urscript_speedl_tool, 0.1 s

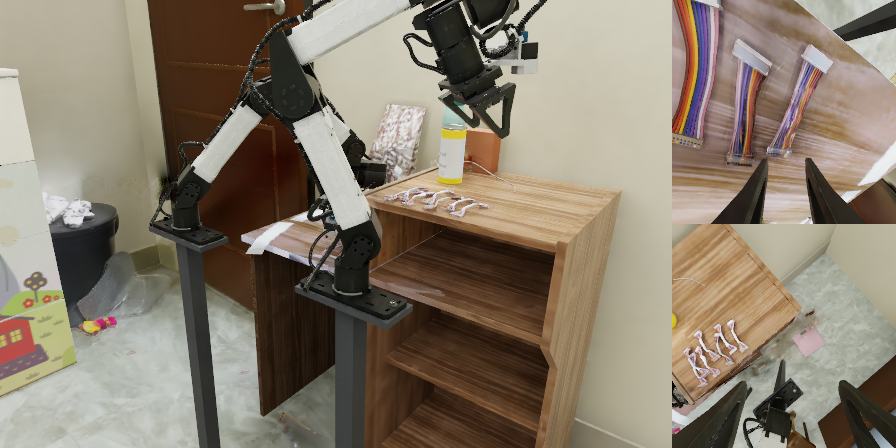R 243 129 809, 48 88 9, 19 0 -98, 94. L -1 493 1249, -17 98 6, -96 -18 21, 38. Camera 523, 0 35 94, 100 0 0

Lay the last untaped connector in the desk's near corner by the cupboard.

speedl(in_tool([0.000, 0.000, 0.000, 0.00, 0.00, 0.00]), a=5) # right
rq_move(0) # right
speedl(in_tool([-0.109, 0.040, -0.009, 0.14, 0.09, -0.64]), a=5) # left
rq_move(156) # left
